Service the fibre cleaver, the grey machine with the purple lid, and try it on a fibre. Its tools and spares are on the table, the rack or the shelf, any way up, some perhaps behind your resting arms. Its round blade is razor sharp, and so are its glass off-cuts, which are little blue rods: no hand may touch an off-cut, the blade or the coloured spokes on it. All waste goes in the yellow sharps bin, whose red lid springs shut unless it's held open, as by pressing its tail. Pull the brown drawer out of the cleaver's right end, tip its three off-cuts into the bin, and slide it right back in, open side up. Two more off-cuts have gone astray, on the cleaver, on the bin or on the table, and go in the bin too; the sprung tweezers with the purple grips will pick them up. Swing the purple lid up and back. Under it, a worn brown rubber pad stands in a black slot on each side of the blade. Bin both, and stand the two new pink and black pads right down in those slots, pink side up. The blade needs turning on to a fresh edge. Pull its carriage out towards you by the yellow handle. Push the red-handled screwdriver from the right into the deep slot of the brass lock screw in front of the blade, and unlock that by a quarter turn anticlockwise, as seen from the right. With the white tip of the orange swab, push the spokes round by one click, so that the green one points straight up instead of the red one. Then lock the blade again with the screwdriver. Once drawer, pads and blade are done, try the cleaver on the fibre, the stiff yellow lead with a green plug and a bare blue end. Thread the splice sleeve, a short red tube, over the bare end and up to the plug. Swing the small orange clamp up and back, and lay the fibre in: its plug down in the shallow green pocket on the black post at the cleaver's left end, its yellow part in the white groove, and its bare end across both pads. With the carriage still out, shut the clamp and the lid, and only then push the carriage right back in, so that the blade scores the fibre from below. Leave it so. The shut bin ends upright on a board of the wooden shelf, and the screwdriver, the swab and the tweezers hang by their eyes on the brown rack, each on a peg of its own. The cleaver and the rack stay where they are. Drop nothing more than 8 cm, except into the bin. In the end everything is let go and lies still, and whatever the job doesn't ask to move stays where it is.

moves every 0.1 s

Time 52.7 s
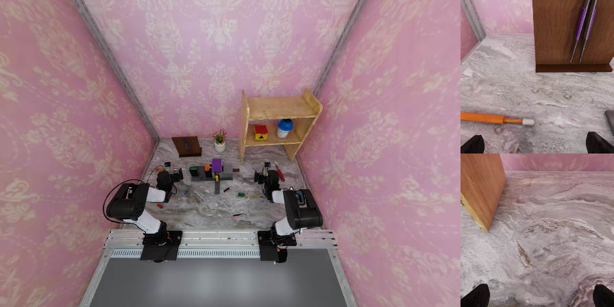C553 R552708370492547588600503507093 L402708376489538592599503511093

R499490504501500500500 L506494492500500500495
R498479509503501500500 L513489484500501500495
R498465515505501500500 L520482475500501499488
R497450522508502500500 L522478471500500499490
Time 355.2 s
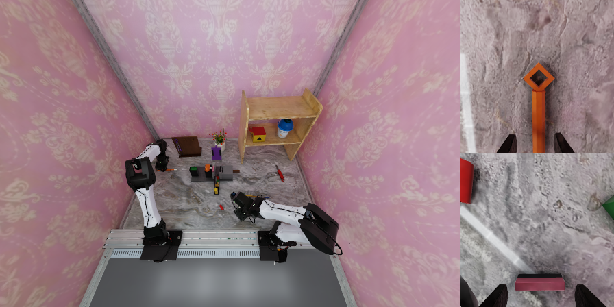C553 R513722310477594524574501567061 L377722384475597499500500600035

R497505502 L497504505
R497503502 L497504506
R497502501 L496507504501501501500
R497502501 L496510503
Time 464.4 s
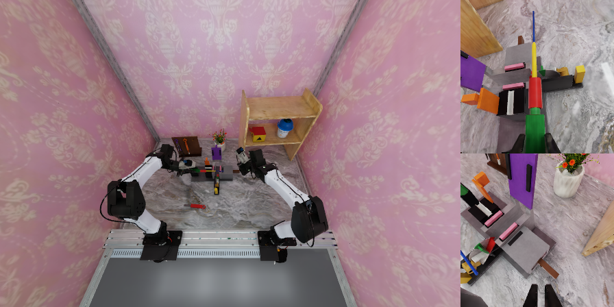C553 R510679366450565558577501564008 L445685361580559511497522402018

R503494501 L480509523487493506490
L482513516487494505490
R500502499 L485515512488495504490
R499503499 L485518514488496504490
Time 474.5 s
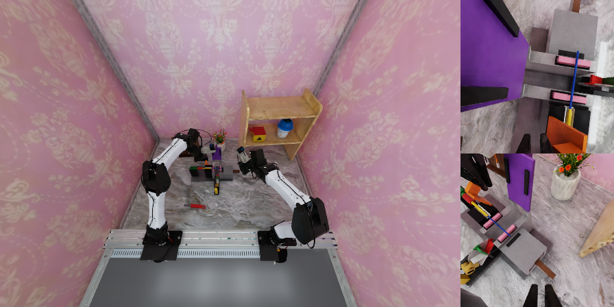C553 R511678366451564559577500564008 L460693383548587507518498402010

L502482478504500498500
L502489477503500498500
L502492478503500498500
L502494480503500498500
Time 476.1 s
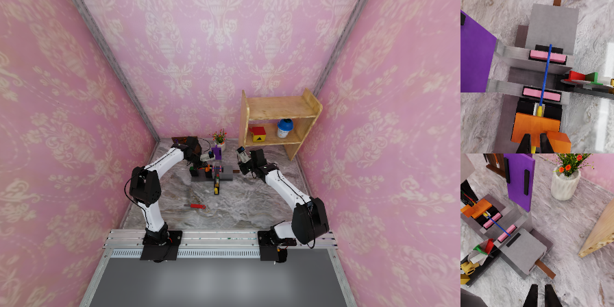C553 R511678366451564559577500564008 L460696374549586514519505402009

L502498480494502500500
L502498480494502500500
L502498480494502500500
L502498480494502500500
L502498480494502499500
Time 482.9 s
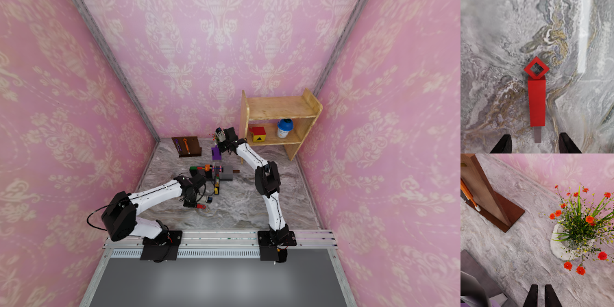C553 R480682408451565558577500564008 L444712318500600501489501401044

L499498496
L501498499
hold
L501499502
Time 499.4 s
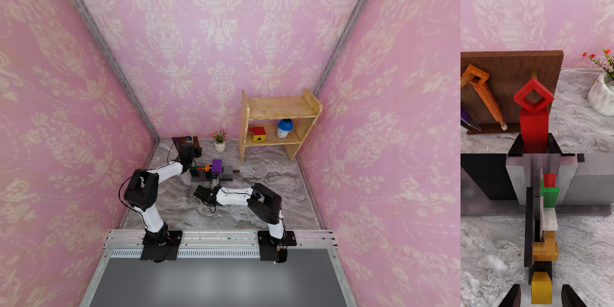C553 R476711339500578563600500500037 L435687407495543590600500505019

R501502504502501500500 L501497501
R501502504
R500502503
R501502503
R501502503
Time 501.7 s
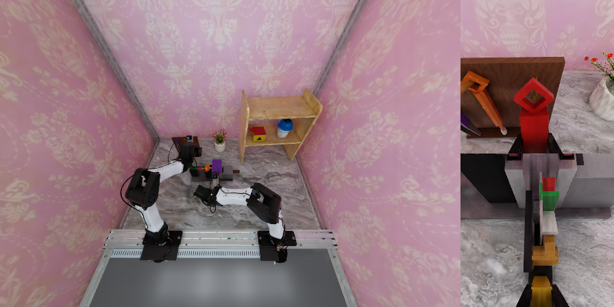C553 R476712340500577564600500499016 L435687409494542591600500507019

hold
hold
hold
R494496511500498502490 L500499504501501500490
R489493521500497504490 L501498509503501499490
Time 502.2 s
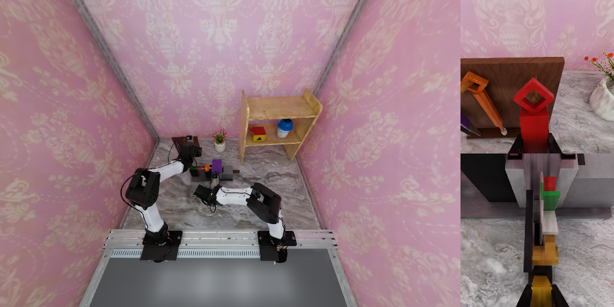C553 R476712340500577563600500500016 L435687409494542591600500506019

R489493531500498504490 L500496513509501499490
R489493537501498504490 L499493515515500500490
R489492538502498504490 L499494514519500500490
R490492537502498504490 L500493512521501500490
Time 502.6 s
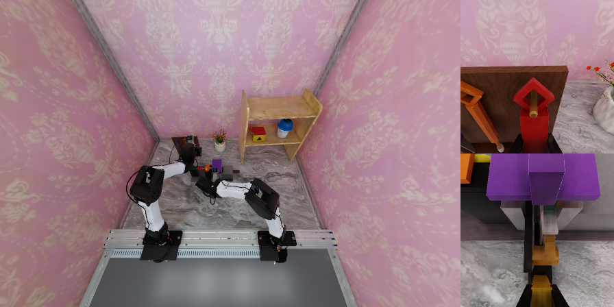C553 R476712350500578562600500500016 L434689414493532594600500507019

R490493527502498504490 L500491508518501500490
R490493523503498504490 L499497506514501501490
R490493520503498504490 L499502504512501501490
R490492521503498504490 L500506503510501501490
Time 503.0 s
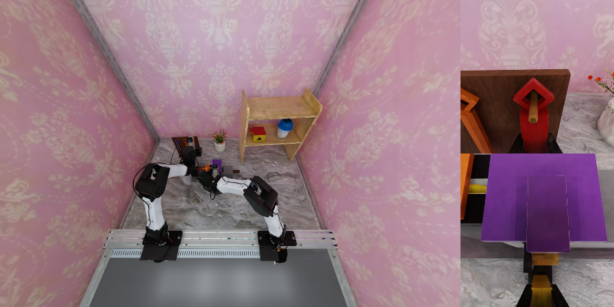C553 R476712356500579562600500500016 L434690417493520598600500507019

R491492522503499504490 L500504501507501500490
R491492520503499504490 L500502498504501500490
R491492516503499504490 L499500497
R491492512503499504490 L499502496
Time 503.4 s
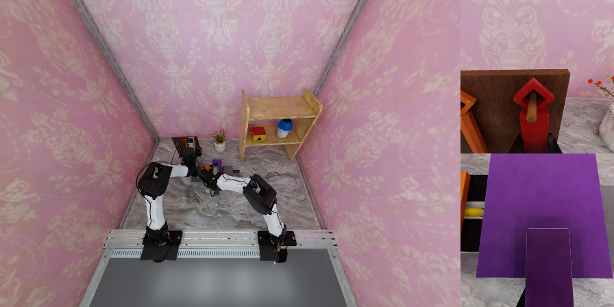C553 R476712360500579562600500500016 L434690417493516599600500507019

R491492509504499504490 L500502497
R493494507504500503490 L500503496
R496496507503500502490 L500503497
R498498506503500501490 L500503498
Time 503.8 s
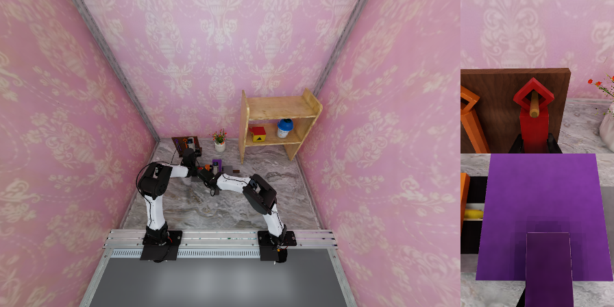C553 R476712360500579562600500500016 L434690417493514599600500507019

R500500505503500501490 L500502499
R500500505503500501490
R500500505503500501490
R500500505503500501490
R500500505503500501490
R500500505503500501490
R500500505503500501490
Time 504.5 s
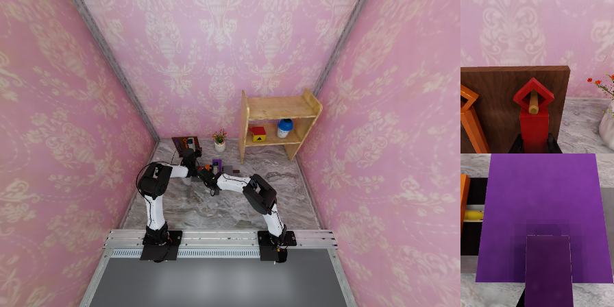C553 R476712360500578562600500500016 L434691417494515599600500506019

R500500504503500500490
R500500504
R500500504
R500500504
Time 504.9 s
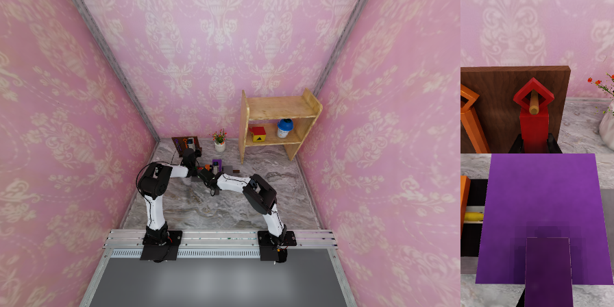C553 R476712360500578562600500500016 L434691417494515599600500507019

R500500503
R500500503
R500500503
R500500503
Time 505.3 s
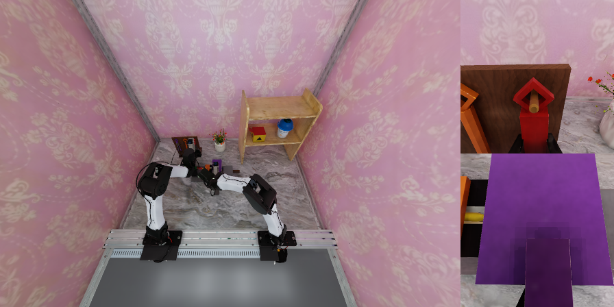C553 R476712360500578563600500500016 L434691417494515599600500507019

R500500503
R500500503
R500500503
R500500503
R500500502
R500500502
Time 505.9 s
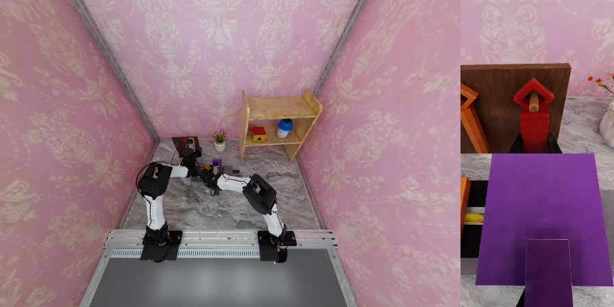C553 R476712361500578563600500500016 L434691417494515599600500507019

R500500502502500500517 L500499500500500500520
R500500502502500500517 L500499500500500500520
R500500502501501500514 L500499500500500500515
R497498498
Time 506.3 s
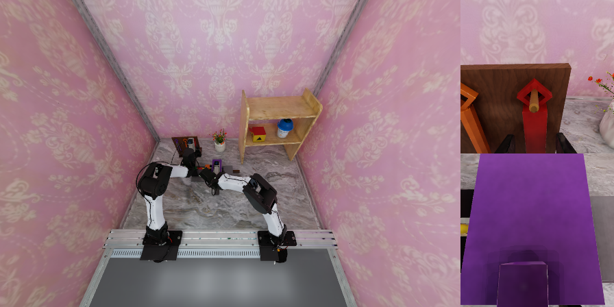C553 R477712363501577564600500499031 L434691417494515599600500507038

R495498496
R496498496
R496483484500500501500 L505489487500500499500
R496468471500500502500 L510479474501501497500
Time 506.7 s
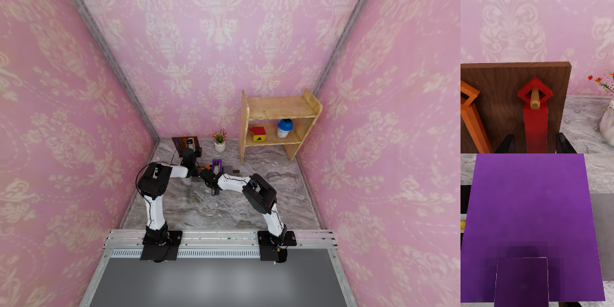C553 R477713361502577563600498499031 L434691415494516598600500506038

R503463466500500503516 L510475464501501497500
R510459470501501504516 L510474465503501497500
R519465477501502503509 L508482471
R520480483 L503494480
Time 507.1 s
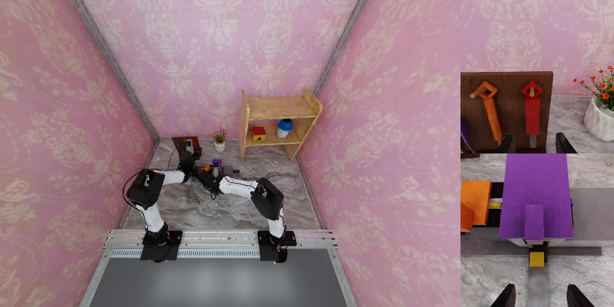C553 R478702353499576565600502499047 L435683404496514599600498504038

R519490484499501499513 L501500484499499499522
R516492485499500500513 L500501487500499499522
R516490486500500500508 L500500487500499499512
R513487488 L501499489
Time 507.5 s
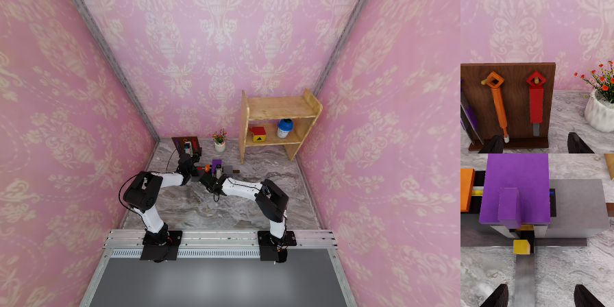C553 R482702350501577564600499499060 L434684400495516599600499505059

R509487490 L501496492
R507490492 L502496495
R506492493 L503495497
R506493495 L502499498502499500500
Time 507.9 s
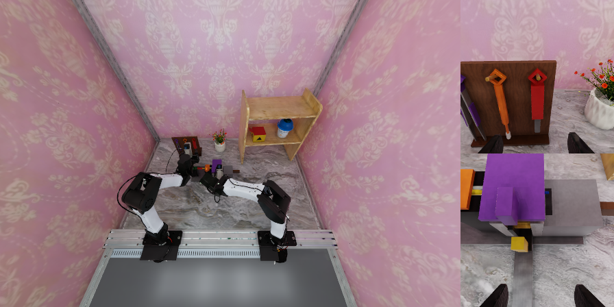C553 R483701349501577564600499499060 L434684399495516599600499505059

R505494496 L501502499501499500500
R504494497 L500504500500499501500
R504494497 L500504500
R504494497 L500504500
R504494497 L501504500
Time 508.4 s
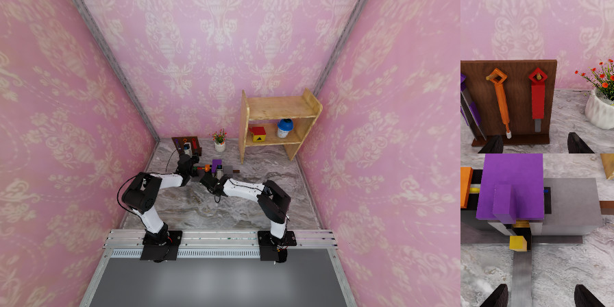C553 R483702348501577564600499499060 L434684399495516599600499505059

R504493497 L502504500
R503493498 L503504500
R501494499 L503504500
R500497499 L501504500
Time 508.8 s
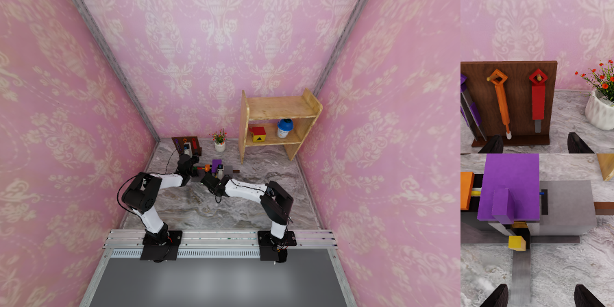C553 R484700348500577564600500499060 L434684399495515599600499505059

L500505500
L500505500
L501504500
hold
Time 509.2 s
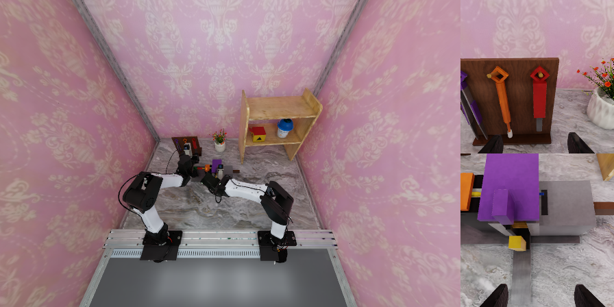C553 R484700348500577564600501499060 L433685399494516599600499506059

hold
hold
hold
hold
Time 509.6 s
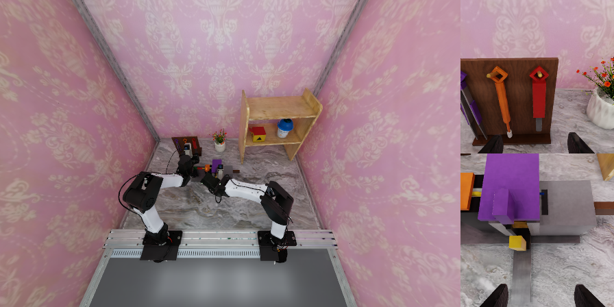C553 R484700348500577564600501499060 L434685399494516599600499506059

hold
hold
hold
hold
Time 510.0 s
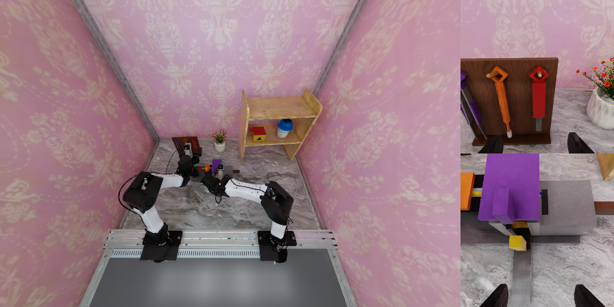C553 R484700348500577564600501499060 L434685399494516599600499506059

hold
hold
hold
hold
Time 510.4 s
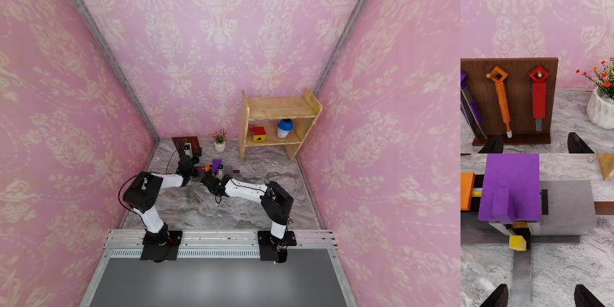C553 R484700348500577564600501499060 L434685399494516599600499506059

done
